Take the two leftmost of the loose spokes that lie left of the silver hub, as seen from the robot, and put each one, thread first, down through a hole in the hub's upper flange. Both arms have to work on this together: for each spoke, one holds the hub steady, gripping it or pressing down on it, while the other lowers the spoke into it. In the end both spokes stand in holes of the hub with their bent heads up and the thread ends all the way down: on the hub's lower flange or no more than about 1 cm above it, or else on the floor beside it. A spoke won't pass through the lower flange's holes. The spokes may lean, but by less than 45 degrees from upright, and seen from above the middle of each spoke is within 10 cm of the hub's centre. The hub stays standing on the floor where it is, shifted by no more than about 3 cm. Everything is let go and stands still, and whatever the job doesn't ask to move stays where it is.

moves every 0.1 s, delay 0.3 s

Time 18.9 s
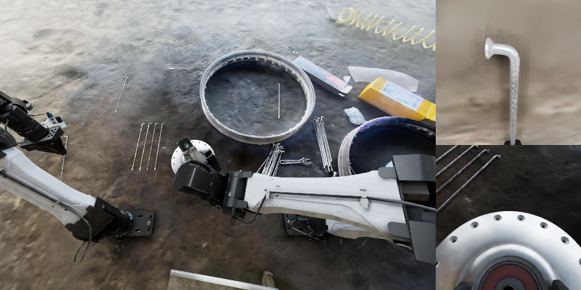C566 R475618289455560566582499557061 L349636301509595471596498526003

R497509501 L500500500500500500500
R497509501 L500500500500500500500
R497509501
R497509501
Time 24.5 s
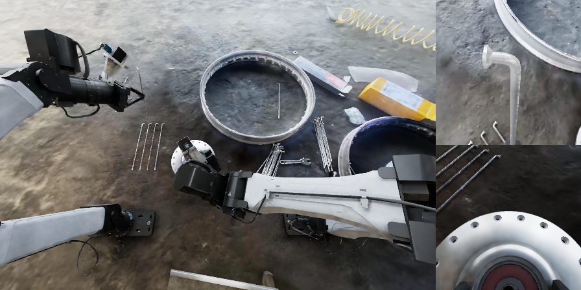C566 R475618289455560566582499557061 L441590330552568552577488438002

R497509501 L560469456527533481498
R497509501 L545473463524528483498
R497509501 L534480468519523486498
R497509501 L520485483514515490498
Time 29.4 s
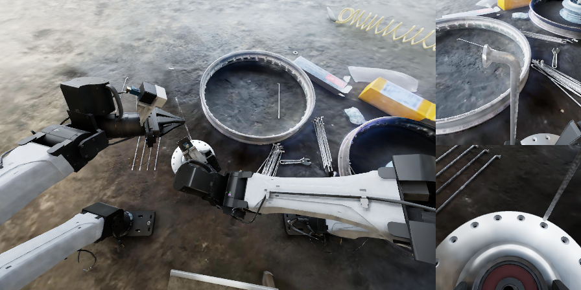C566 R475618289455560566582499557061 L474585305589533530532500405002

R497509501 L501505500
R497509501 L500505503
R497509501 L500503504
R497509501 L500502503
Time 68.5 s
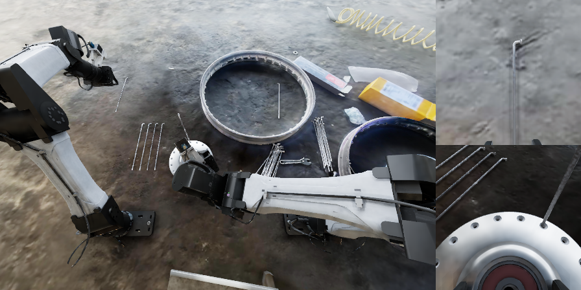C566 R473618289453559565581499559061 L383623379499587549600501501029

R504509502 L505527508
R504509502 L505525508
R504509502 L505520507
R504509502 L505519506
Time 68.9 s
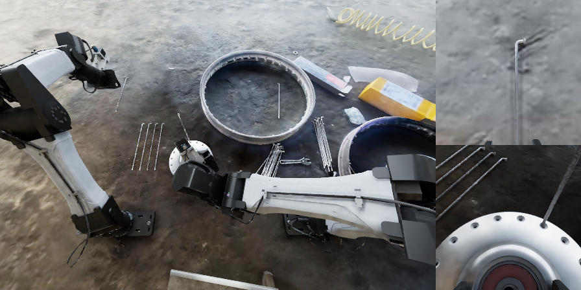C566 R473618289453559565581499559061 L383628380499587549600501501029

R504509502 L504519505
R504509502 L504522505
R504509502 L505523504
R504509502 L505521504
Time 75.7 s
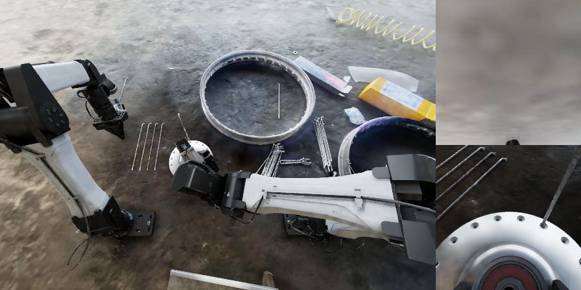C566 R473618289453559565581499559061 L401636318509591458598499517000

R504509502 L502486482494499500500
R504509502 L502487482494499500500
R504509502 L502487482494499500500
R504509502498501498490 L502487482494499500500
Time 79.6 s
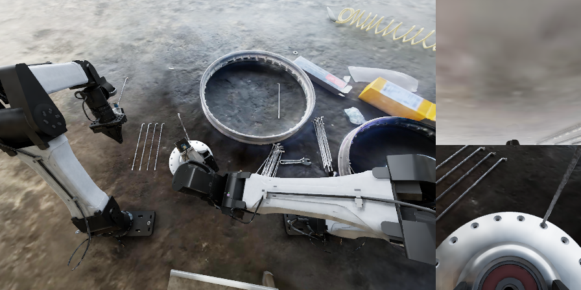C566 R473618289453559565581499559061 L402633312509587452598499518000

R504509502498501498490 L504468498509500502500
R504509502498501498490 L512448497516499504500
R504509502 L519437496521499505500
R504509502 L518456496515499503500
R504509502 L512480498507499501500
R504509502498501498490 L505502500
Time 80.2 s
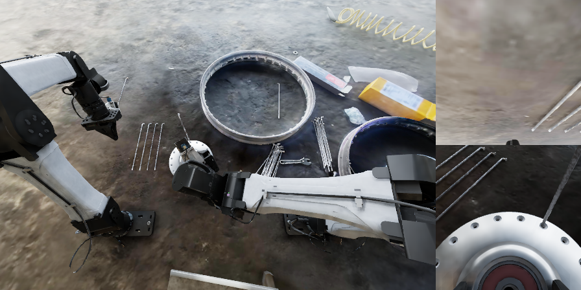C566 R473618289453559565581499559061 L403622311506593463598500518000

R504509502498501498490 L502511501497499498500
R504509502498501498490 L502511502497499498500
R504509502 L502511502497499498500
R504509502 L502510503497499498500
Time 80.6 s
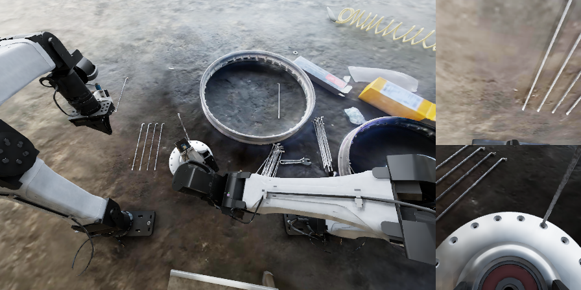C566 R473618289453559565581499559061 L406611310503597475598502518000

R504509502 L502510503497499498500
R504509502 L502510503497499498500
R504509502 L502509503
R504509502 L502509503
R504509502 L502507503
R504509502 L502505503
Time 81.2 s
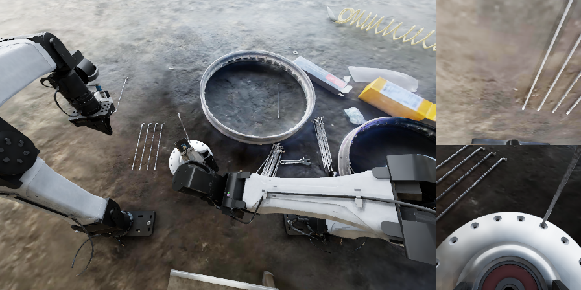C566 R473618289453559565581499559061 L406611310503596473598502518000

R504509502498501498490 L501505503
R504509502498501498490 L501505503
R504509502 L501505503
R504509502498501498490 L501504503
R504509502498501498490 L501504503
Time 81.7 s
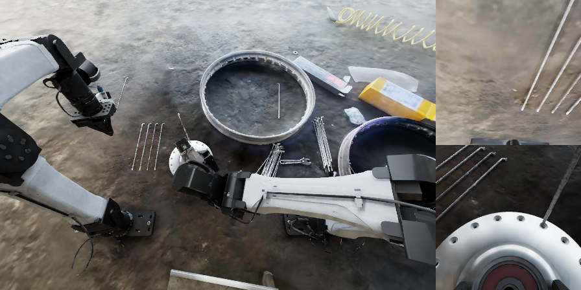C566 R473618289453559565581499559061 L407612310504596472598501518000

R504509502498501498490 L501504503
R504509502 L501504503
R504509502498501498490 L501504503
R504509502498501498490 L500503503
R504509502498501498490 L500502503
R504509502 L500501503
R504509502498501498490 L500500503
R504509502498501498490 L500500503
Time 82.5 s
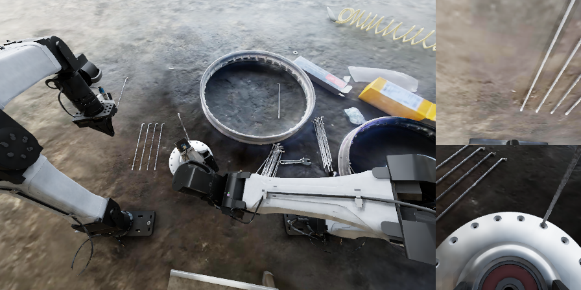C566 R473618289453559565581500559061 L407613310505596471598501518000

R504509502498501498490 L499500503
R504509502 L499500503
R504509502498501498490 L499500503
R504509502498501498490 L499500503
R504509502498501498490 L500500503
R504509502498501498490 L500500503
R504509502 L500500503
R504509502 L500500502
R504509502498501498490 L494506509500500500516
R504509502 L490510514500500500516
R504509502498501498490 L488512518499501500513
R504509502498501498490 L490508513
R504509502 L489504511501501500516
R504509502498501498490 L489503509501501500516
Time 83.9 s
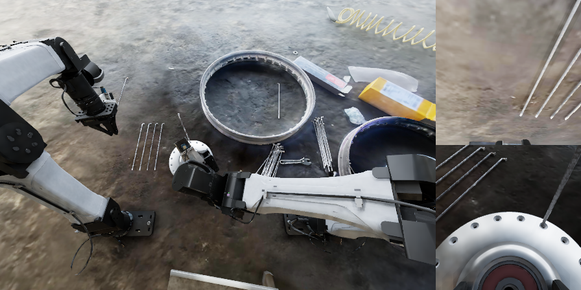C566 R473618289453559565581500559061 L406616312505595470598501519015

R504509502498501498490 L489503509501501500509
R504509502498501498490 L490505508
R504509502498501498490 L491504507500502500500
R504509502498501498490 L491503508
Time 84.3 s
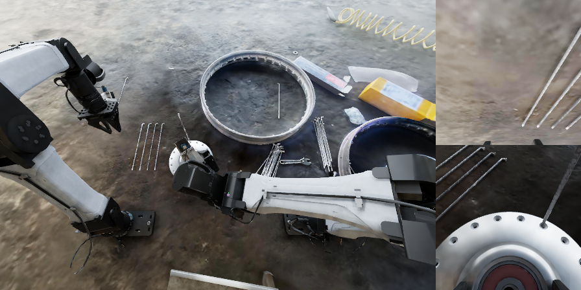C566 R473618289453559565581500559061 L404618316506595469598500519031

R504509502 L490503508
R504509502 L491502505500502500500
R504509502498501498490 L493501503
R504509502498501498490 L494500502
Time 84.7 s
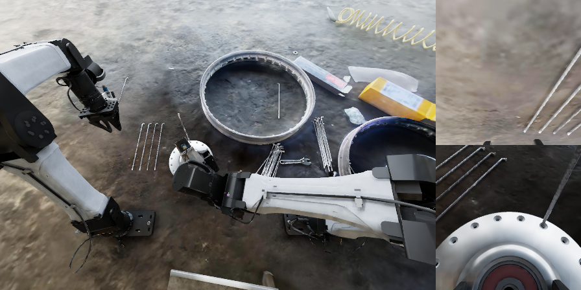C566 R473618289453559565581500559061 L403620318506595469598500519031

R504509502498501498490 L495499500
R504509502498501498490 L495498500
R504509502498501498490 L495499500
R504509502498501498490 L495499500
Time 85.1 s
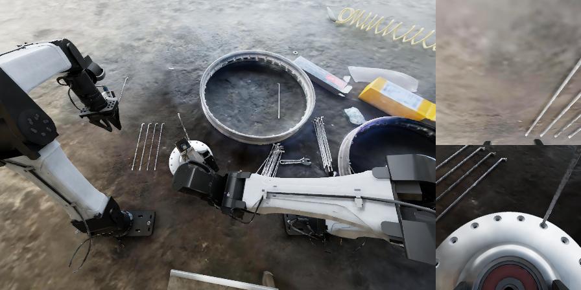C566 R473618289453559565581500559061 L402621319507595469598499519031

R504509502 L495499500
R504509502498501498490 L495499500
R504509502498501498490 L495499500
R504509502498501498490 L496499499
R504509502498501498490 L497499499
R504509502498501498490 L498499499
R504509502498501498490
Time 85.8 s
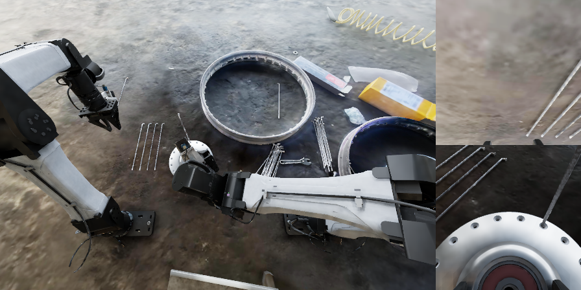C566 R473618289453559565581500559061 L402621319507595469598499518031

R504509502498501498490
R504509502498501498490
R504509502498501498490 L513506497498505501500
R504509502498501498490 L527512495498510500500
R504509502498501498490 L526512495498509500500
R504509502498501498490 L532514496499511500500
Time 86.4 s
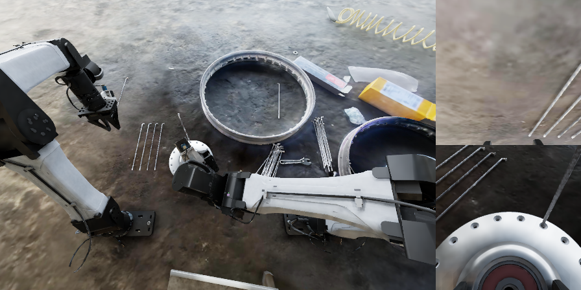C566 R473618289453559565581500559061 L401620320506595469598500518031

R504509502498501498490 L529512499501511500500
R504509502498501498490 L527513498501510500500
R504509502498501498490 L522513499501508500500
R504509502498501498490 L515514500501505500500
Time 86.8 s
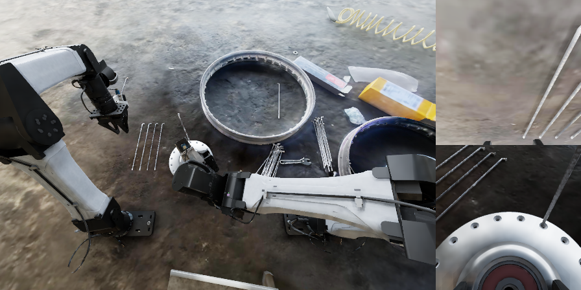C566 R473618289453559565581500559061 L409624318503594465600500508031

R504509502 L509512500501503500500
R504509502498501498490 L506513499
R504509502498501498490 L505515499
R504509502498501498490 L505516498
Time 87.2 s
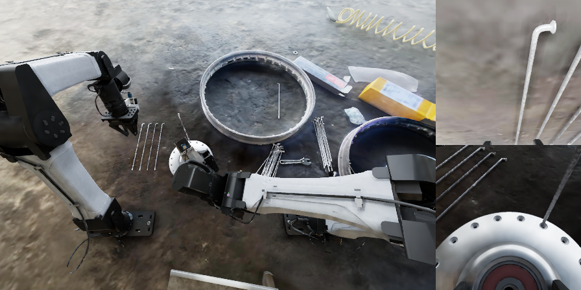C566 R473618289453559565581500559061 L414628317500594465600500501031

R504509502498501498490 L505513498
R504509502498501498490 L505511499
R504509502498501498490 L505511499
R504509502498501498490 L505513498
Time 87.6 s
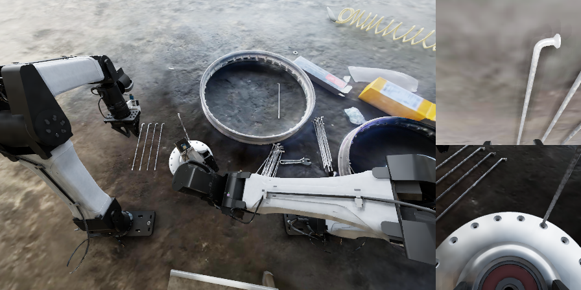C566 R473618289453559565581500559061 L414631317500594465600500500031

R504509501 L505514497
R504509502498501498490 L505511497
R504509502498501498490 L505508498
R504509502498501498490 L505505498
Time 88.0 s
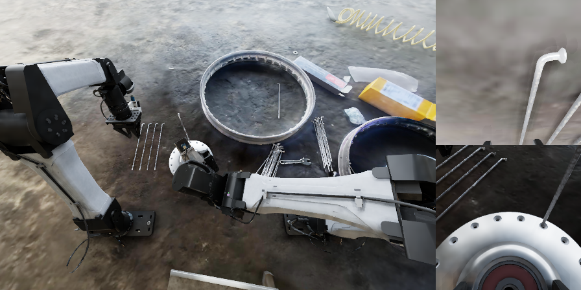C566 R473618289453559565581500559061 L414633318500594465600500500031

R504509502498501498490 L505505498
R504509502 L505505497
R504509502498501498490 L505504497
R504509502498501498490 L505504497
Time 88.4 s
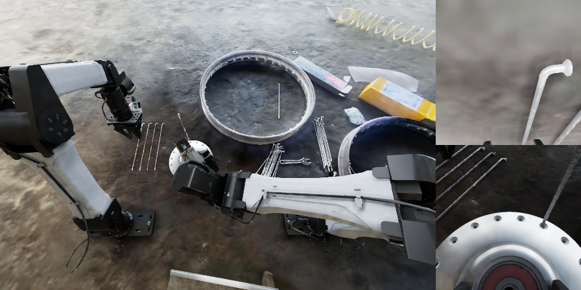C566 R473618289453559565581500559061 L414634318500594466600500500031

R504509502498501498490 L505504497
R504509502498501498490 L505504497
R504509502498501498490 L505504497
R504509501498501498490 L505504497
R504509502498501498490 L503503498
R504509502498501498490 L501501499
R504509502498501498490
R504509502498501498490
R504509502498501498490 L500502499
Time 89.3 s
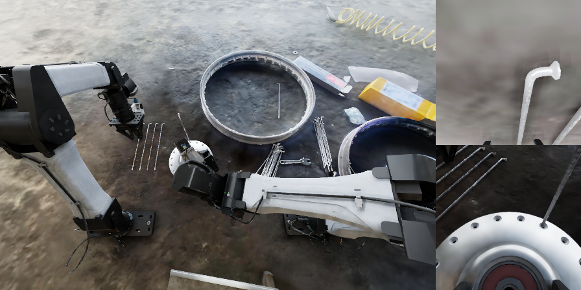C566 R473618289453559565581500559061 L416635317500594465600500499031

R504509502498501498490 L500504499
R504509502498501498490 L500503499
R504509502498501498490 L500502500
R504509502498501498490 L500501500499500500469
R504509501498501498490 L500501500499500500469
R504509502498501498490 L500501501499500500487
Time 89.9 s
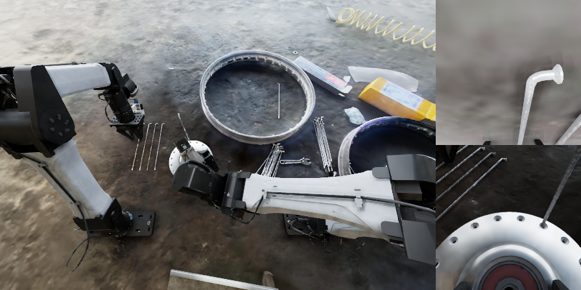C566 R473618289453559565581500559061 L416636317500594465600500499031

R504509502498501498490
R504509502
R504509502498501498490
R504509502498501498490 L502486500501500500498
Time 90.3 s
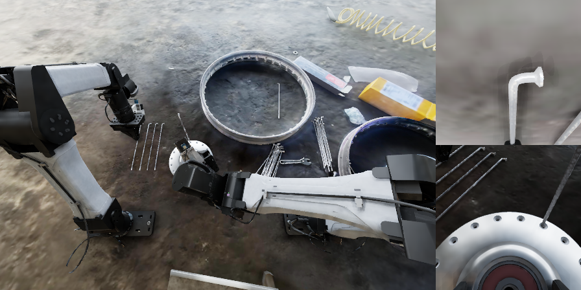C566 R473618289453559565581500559061 L416636317500593464600500499002

R504509502 L504470499503500500498
R504509502498501498490 L511449496505500500498
R504509502498501498490 L518429494508499500498
R504509501498501498490 L516437494508499500498
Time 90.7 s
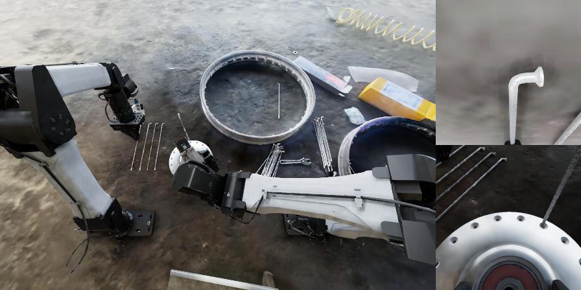C566 R473618289453559565581500559061 L416636317500593464600500499002

R504509502498501498490 L510456494505498500498
R504509502498501498490 L504479492501497500498
R504509502498501498490 L501490493499496500498
R504509502498501498490 L501491496500497500498
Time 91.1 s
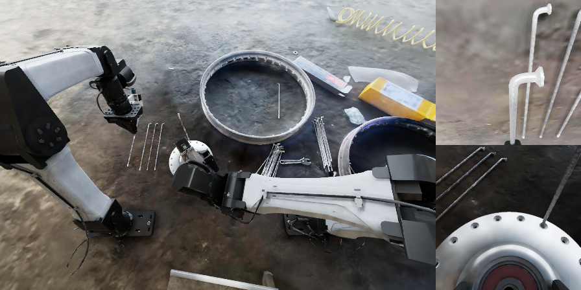C566 R473618289453559565581500559061 L420621317498595470600501495002

R504509502498501498490 L501491497501497500498
R504509502498501498490 L501492497501497499498
R504509502498501498490 L502492498501497499498
R504509502498501498490 L502492498501497499498
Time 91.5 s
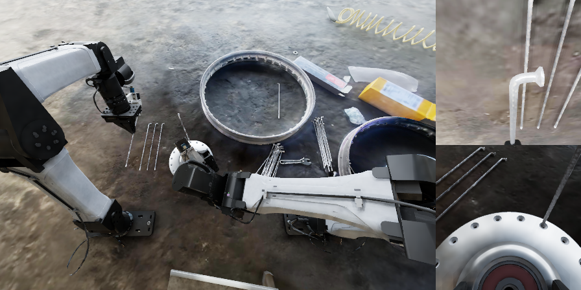C566 R473618289453559565581500559061 L420620316498595469600501496002

R504509502498501498490 L501492498501497500498
R504509502498501498490 L501492498501497500498
R504509502498501498490 L501492498501497499498
R504509501498501498490 L502492498
R504509502498501498490 L501492498
R504509502498501498490 L501492498
R504509502498501498490 L498506501500497499498
R504509502498501498490 L495518503
R504509502498501498490 L494521504499498499498
R504509502498501498490 L494524504
R504509502498501498490 L493521505500498500498
R504509502498501498490 L493518505
R504509502498501498490 L494515504
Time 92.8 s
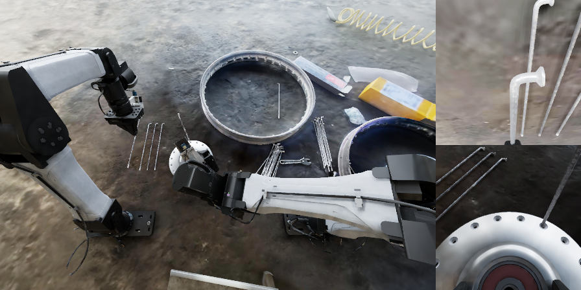C566 R473618289453559565581500559061 L420624316498594466600501497002

R504509502498501498490 L495513503501498499498
R504509502498501498490 L495510502
R504509502498501498490 L496509501500499499498
R504509501498501498490 L497509500
